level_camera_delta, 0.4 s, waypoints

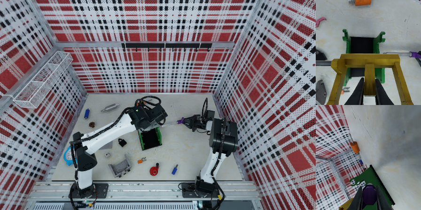R 185 817 539, -81 37 46, 14 88 -46, 20. L -54 652 415, -1 84 54, 95 -17 28, 16. Camera 879, 0 76 65, 100 0 0

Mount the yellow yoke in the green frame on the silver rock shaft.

R500502502498500500480 L503511501499501502484
